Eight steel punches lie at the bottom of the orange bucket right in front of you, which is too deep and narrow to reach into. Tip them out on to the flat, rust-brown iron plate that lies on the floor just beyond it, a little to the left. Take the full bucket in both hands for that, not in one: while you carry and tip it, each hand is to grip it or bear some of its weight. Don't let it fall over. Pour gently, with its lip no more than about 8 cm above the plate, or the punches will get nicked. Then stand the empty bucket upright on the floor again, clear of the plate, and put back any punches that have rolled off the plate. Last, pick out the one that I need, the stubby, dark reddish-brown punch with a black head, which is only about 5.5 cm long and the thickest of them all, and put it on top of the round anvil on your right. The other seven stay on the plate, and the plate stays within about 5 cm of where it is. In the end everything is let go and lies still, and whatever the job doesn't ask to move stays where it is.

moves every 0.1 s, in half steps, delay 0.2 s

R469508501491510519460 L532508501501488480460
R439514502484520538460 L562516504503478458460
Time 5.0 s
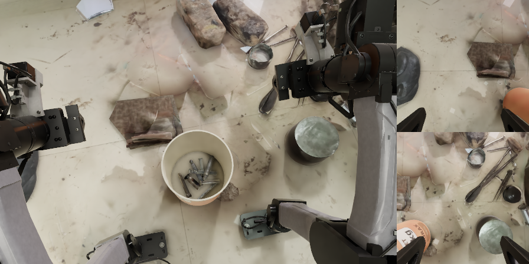C571 R553620323490587548598500520092 L429620296490587548598501518092

R397526499469526554476 L604528497496472439476
R365532494459526564500 L633532489494470426500
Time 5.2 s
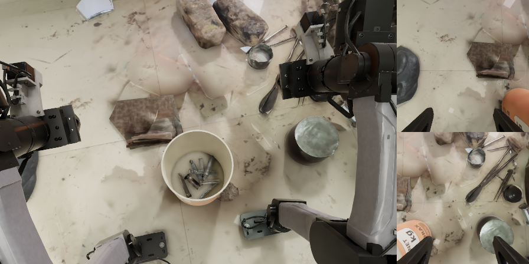C571 R552620323489587547598503518064 L430620296491588547598499521063

R351534482449528565500 L650528474486468423500
R349530471441530563500 L650526460480466422500
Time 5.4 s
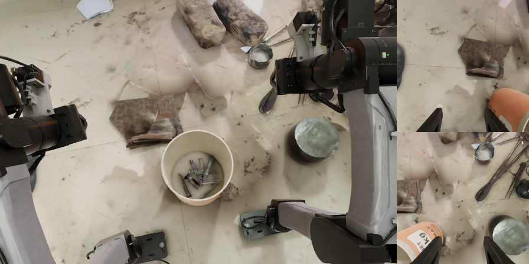C571 R545623324482589542598514512052 L437624297500589545595486527051

R351526455434534556500 L644522447472464424500
R355522444429536551500 L640524438464464425500
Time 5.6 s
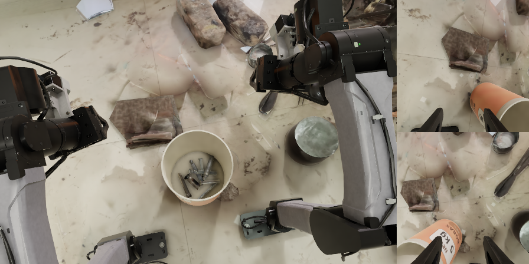C571 R534627324472590533596528505051 L448627295513590542590472533050

R359516432424536544500 L633522429455462430500
R366512425419536537500 L627520419448464433500
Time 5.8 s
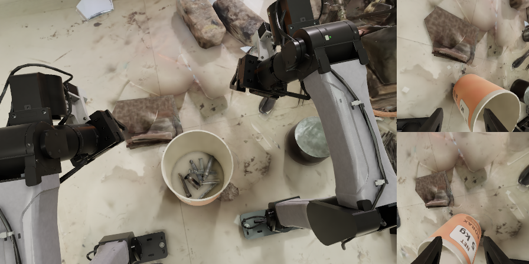C571 R523630323464590522592539494051 L458629292524589538582460541050

R372510416416536529500 L618516412441464438500
R379510409412536520500 L609514404436464443500
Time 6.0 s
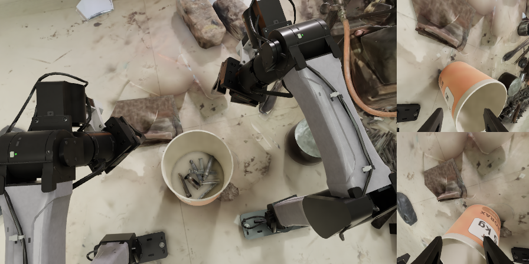C571 R512633319457589511587545481051 L468632288535588531572453551050

R387508400413532512500 L598512398433468451500
R395506398414530504500 L588512393430470458500
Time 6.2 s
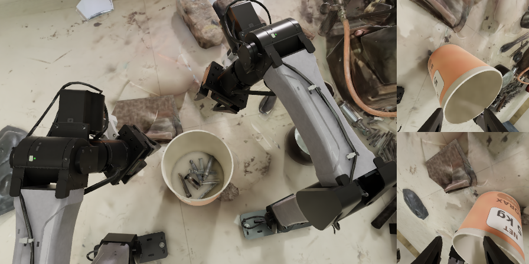C571 R502635314452588498583545467051 L477634283545586522562452562050

R415504403423524500500 L571508400434476467500
R429500411432522495500 L557506410441480474500
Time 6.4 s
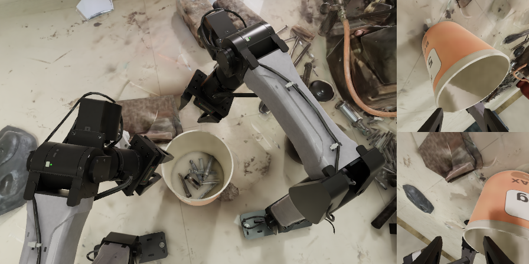C571 R493638308450585486580539455051 L484636276553584513553456573050

R451494427444516495500 L540502428453486480500
R465492440454512495500 L530502438462490486500
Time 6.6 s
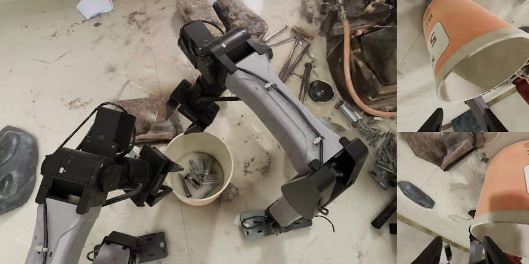C571 R486640302450583475578531446051 L489637270558582504546463581050

R481488454466508497500 L519496457473494490500
R492486464474506498500 L512494465481496491500
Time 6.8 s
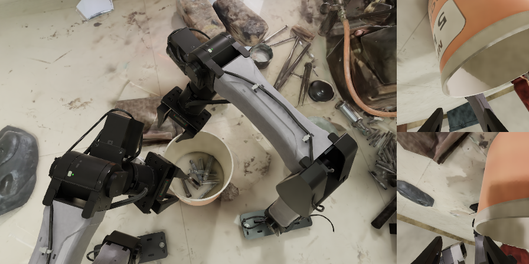C571 R482641298450581469577525441051 L492638266560580498543470585050

R497484471478504498500 L508492473487498492500
R498484473480502501500 L506494475489498492500
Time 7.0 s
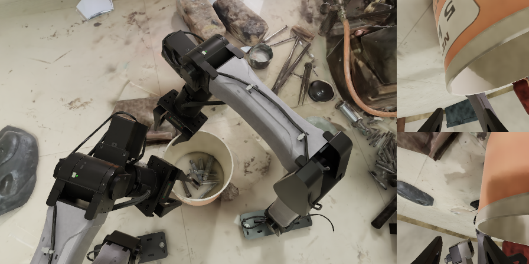C571 R481641297450580467576521438051 L493639265561579496541473587050

R498486473482502501500 L506494475491500494500
R501488472482500499500 L506494475491500494500
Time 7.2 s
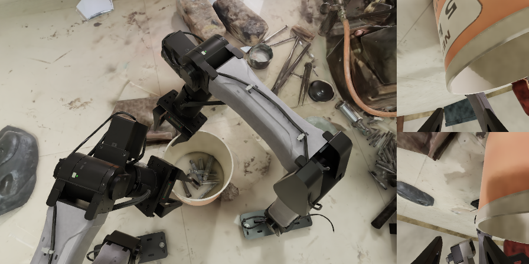C571 R480641297450580466575521437051 L493638264562579496540474588050

R502490476484500499500 L506494479493502495500
R501492482488500498500 L503498484492500497500
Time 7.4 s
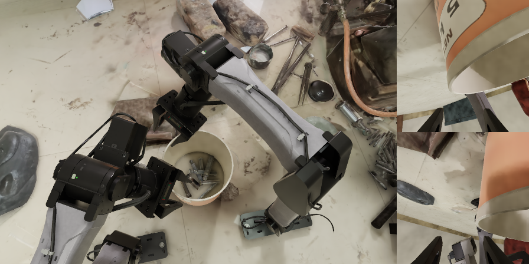C571 R480640296449579465575520437051 L494638264562578495539474588050

R502496488492500499500 L500500488494500499500
R501498494 L497502491
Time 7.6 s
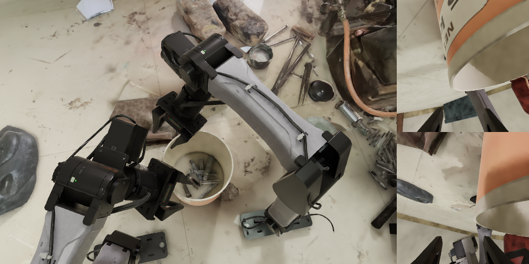C571 R480639294449578462575518436051 L494638263564577495539474588050

L499500494
hold
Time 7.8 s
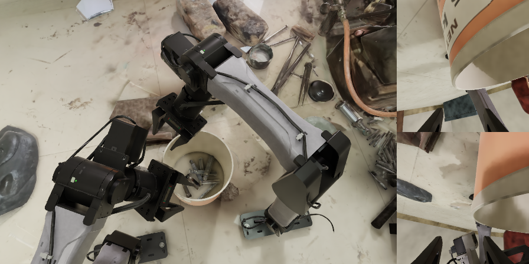C571 R480639293450577460575516436051 L494638262564576493539475589050

hold
hold
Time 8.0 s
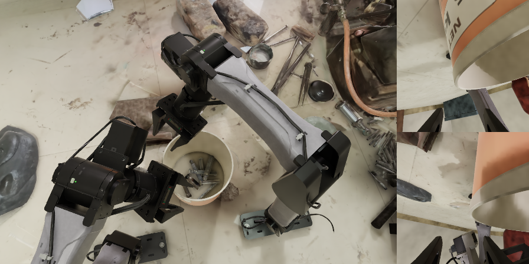C571 R480639293450577460575515435051 L494638261564576493539476589050

hold
R502516502498500498500 L500518502493500503500
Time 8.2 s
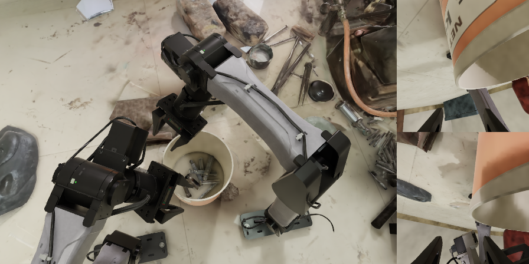C571 R480639293450577460575515435051 L494638261564576493539476589050

R504532501495500495500 L500536502489500504500
R504550501489500490500 L500550502479500507500
R504564501484500485500 L501556506474500508500
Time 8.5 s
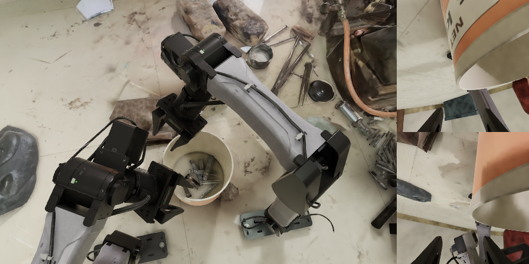C571 R480639293450577460575515435051 L494639261564577491539477589050

R502564498484500485490 L506550511474502508490
R503558494486498488490 L508544511476504508490
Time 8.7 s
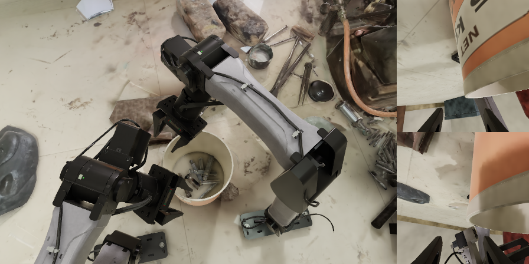C571 R481642293452577457575511435051 L494643260562577487540484590050

R504542490491498492484 L512532514483506505484
R504532490495498495489 L512522512489506502489
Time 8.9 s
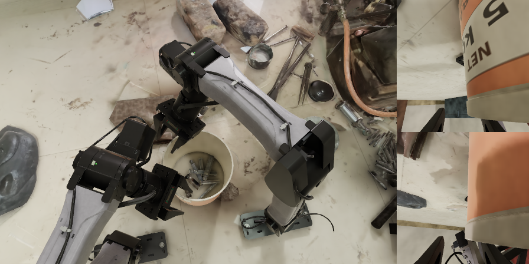C571 R480647293455576453576504435044 L494647260560578480540493591043

R501522494498498498494 L509514510494504501494
R500518498 L507508509
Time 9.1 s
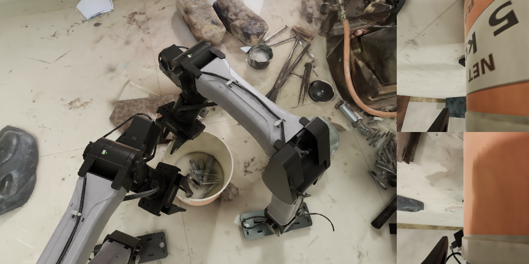C571 R481649292457576451576501435034 L494649260558578475541499591033

R500514500 L505506509
R500514500 L505504509
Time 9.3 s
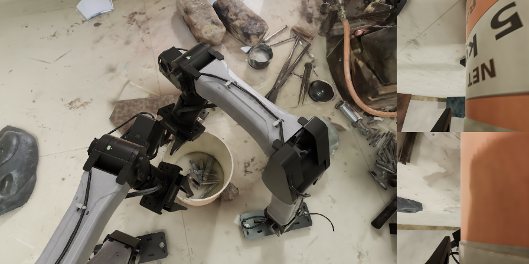C571 R481650291458576450576500435031 L495650260557577473542501591030

R502514500 L505504509
R502514500 L505504509
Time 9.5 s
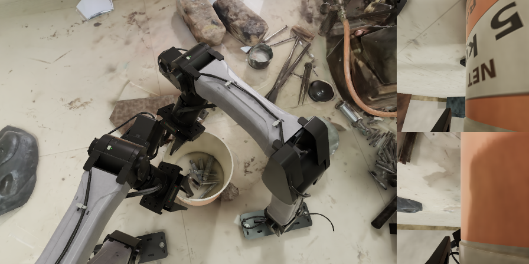C571 R481650291458576450576500435031 L495650260557577473542501591030

R500512502 L503502507
R500508502 L503500505
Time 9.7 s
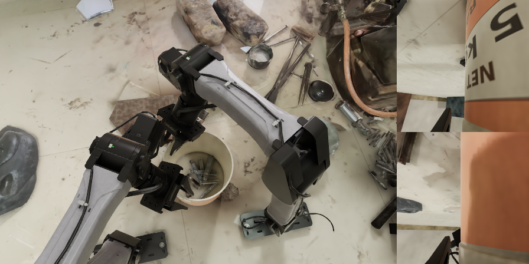C571 R481650291458576450576500435031 L495650261557577472542502591030

R500504502
hold
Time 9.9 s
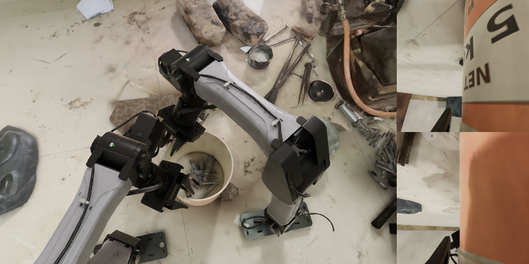C571 R481651291458576450576500435031 L495651261557577472542502591030

hold
hold
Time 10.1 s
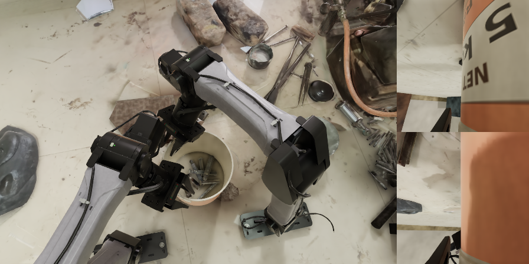C571 R481651291458576450576500435031 L495651261557577472542501591030

R502500500500500498470 L500500502502502500470
R502500500500500498470 L500498502502500500470
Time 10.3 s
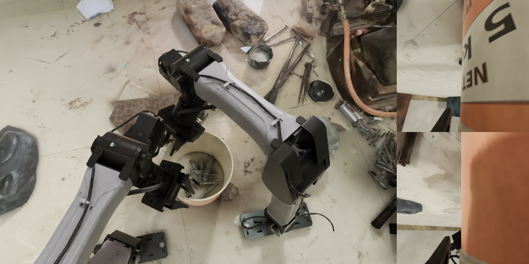C571 R481652291458576450576500435031 L495651261557577472542501591030

R502500500500500500488 L500498502502500500488
R504500503500500498494 L494500499497498504494
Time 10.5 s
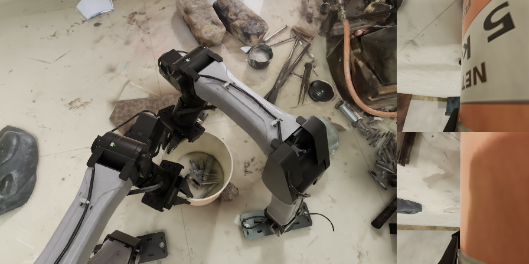C571 R481651291458576450576500435010 L496651262558577472543500590009

R504502503500500498494 L494500499499498504494
R504502503500500498494 L494500499499498504494
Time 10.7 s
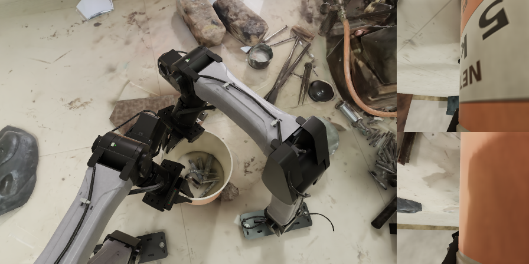C571 R480651291458576450576500436008 L496650262558577473543500590006

R506486503 L488490496499500506494
R506472503502502498494 L485480495500500510494
R503452509508502501494 L484468501506500513494
R502434514513504504494 L483454507512502514494
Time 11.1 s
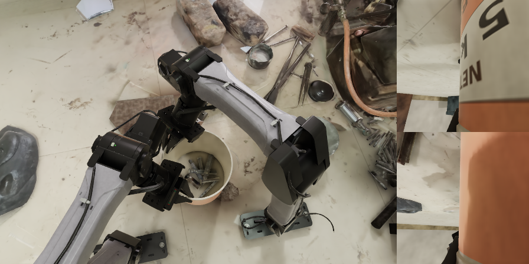C571 R480651291458575450576500436008 L496650262558577473543500590006

R503426519519504507494 L481452515520502515494
R505426521523506508494 L483454517522502516494
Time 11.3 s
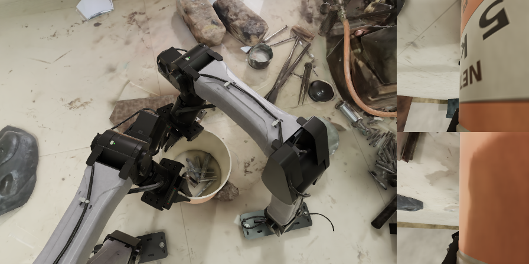C571 R479649292456575452577504436008 L495649263555579474543500590006

R503426529529508511494 L484460526530506515494
R504422537536510514494 L482460534536508516494
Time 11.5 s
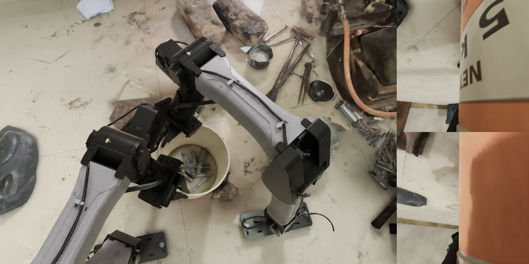C571 R478645294453576454576509436008 L493647264551583477544498590006

R500416553544514517494 L478462549546516518494
R495410570553520521494 L474464563554524519494
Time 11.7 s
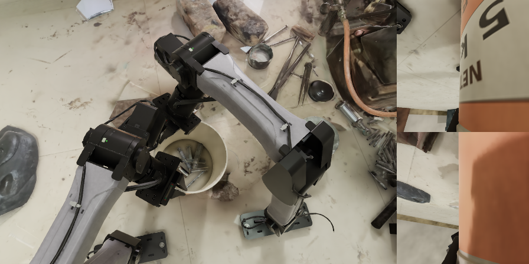C571 R477641295451576458576514437008 L492645266547586480544496590006

R486400597565530525494 L459466591566536521494
R479392618572538528494 L447466615575544522494
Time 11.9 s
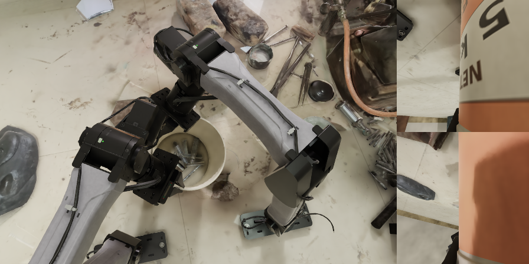C571 R476637297447576463575521437008 L490643268543589485546493589006

R468384635582544532494 L432462643586552522494
R458374645590548535494 L423460664592554521494
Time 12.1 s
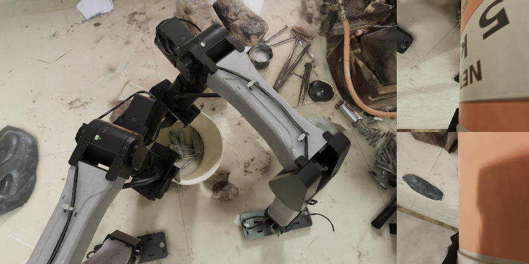C571 R475633301443578473571530436008 L487642272537592491551488585006

R455368651595550536494 L419456685600558520494
R457362651601554537494 L419452698606558519494
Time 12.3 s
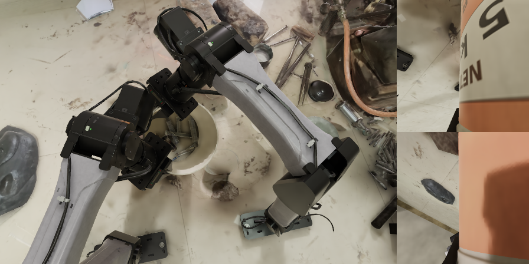C571 R473629308438577488564541435007 L482642279532595499559481579006

R458370647601554537495 L422456706609558518494
R460376643602556535495 L424456715613558516494
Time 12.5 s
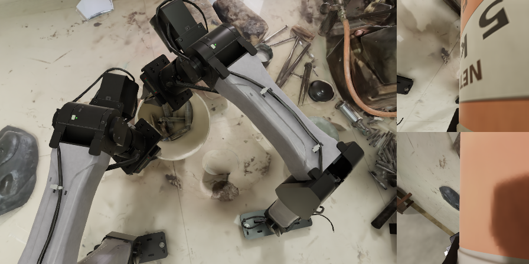C571 R469625316434575506556554437007 L475643289529595509567472569006

R461392642600556533495 L427468723615556513494
R460404635601554527495 L430476732616554509494
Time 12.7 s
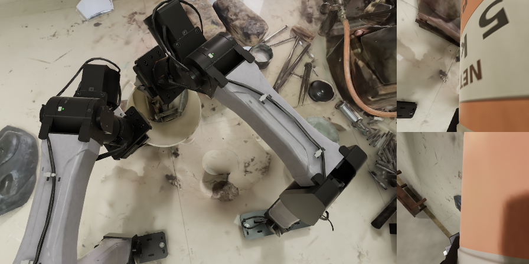C571 R466623324433570525548567443007 L468645299528594519575466557006

R464412622599552524495 L441476727615552503494
R466414610598548520495 L449470723615548501494
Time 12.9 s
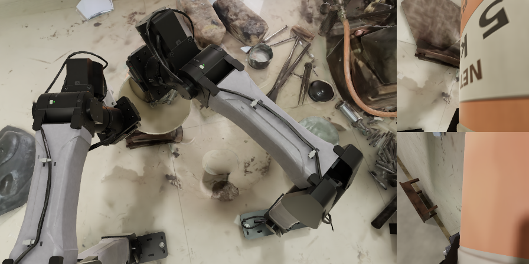C571 R462624331434563542540576450007 L461649309528591530581461544006

R463420591596538518495 L454468705614540496494
R461422575595532515495 L461462692614534494494
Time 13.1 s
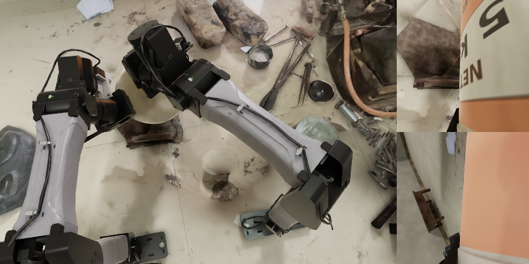C571 R459627338440555558535583458007 L456655320532587539585456528006

R465430555591526513495 L466458673611528492494
R467434541589520511495 L470452661607524491494
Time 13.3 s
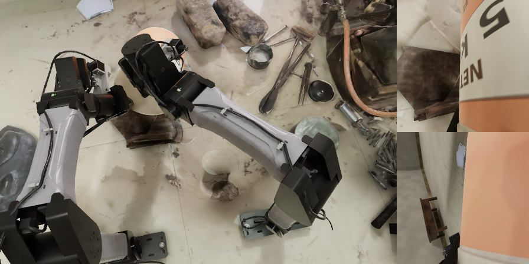C571 R457632344445547570534588467007 L452662330536580547586452516006

R472428520583516512495 L478438636603520490494
R475422502579510511495 L482426613599516490494
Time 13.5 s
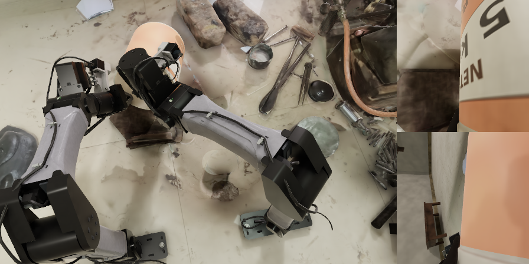C571 R454637347449538577534591477007 L450668338539574555586449506006

R479412480573506510495 L486410587595512491494
R482404471571504512495 L486398571593508491494
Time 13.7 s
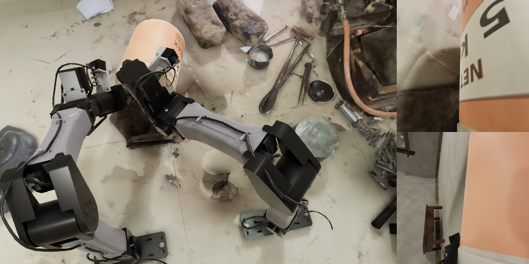C571 R453642349453530583536592487007 L449675343543567561585448498006

R486402463567502511495 L488390561588506492494
R486404461565500513495 L487390553584506493494
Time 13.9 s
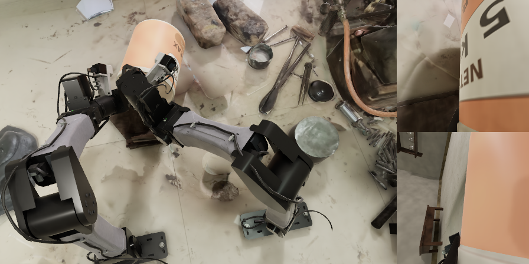C571 R452645348454523586538592495007 L449678345545560566584446492006

R486406463561500512495 L488388549580506495494
R486408463557500513495 L486386546578506494494
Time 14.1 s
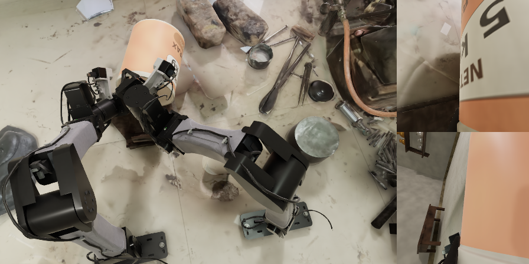C571 R451646345454517587540592503007 L449680345545553571583445488006

R486408463553498513495 L487384542574506496494
R488410464551498512495 L487384540572506495494
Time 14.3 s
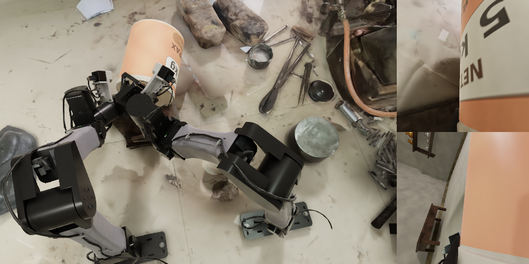C571 R451647344454511588541591510007 L449681345546548575582445484006

R488412464548498514495 L488384537569506497494
R488416464546496514495 L486386534567506499494
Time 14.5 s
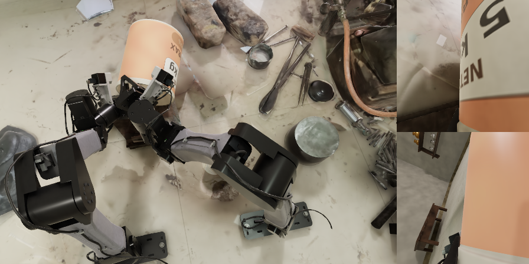C571 R450648342454507588542589515007 L449681346546543578581445481006

R488416464544496515495 L485386530565506498494
R488416462544496515495 L485386528565504498494
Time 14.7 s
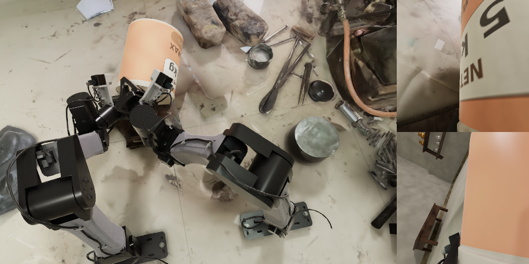C571 R450648341454503589543588520007 L449681347547538580581445478006

R486418461542494515495 L486386526563504498494
R488422462542494515495 L486388524563504500494
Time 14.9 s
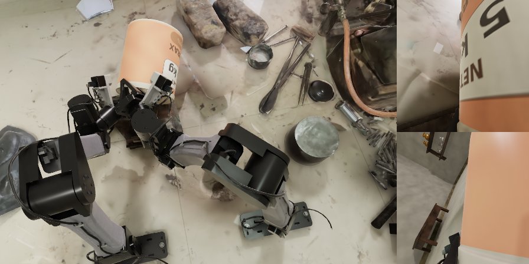C571 R450649340454499589544587523007 L449681347547534581580446476006

R488422462540494515495 L486388522561504500494
R488422462540494515495 L485388520561504500494
